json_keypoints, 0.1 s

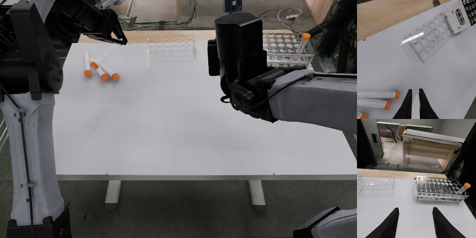R 409 -112 197, 94 -12 -32, -7 -99 15, 55. L 520 165 125, 20 -55 -81, -55 -75 37, 13. Camera -60 9 559, 59 0 -81, 0 -100 0
{"right": {"points": [295.8, -98.4, 235.4, 411.2, -75.3, 191.0, 405.8, -149.3, 202.1]}, "left": {"points": [495.4, 230.6, 222.5, 510.8, 152.4, 131.3, 528.7, 177.0, 119.1]}}

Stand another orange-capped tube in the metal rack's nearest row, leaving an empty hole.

{"right": {"points": [283.1, -71.9, 234.1, 404.6, -53.9, 206.6, 393.2, -128.9, 212.1]}, "left": {"points": [488.3, 215.2, 239.5, 508.7, 132.4, 154.4, 516.8, 147.5, 144.1]}}
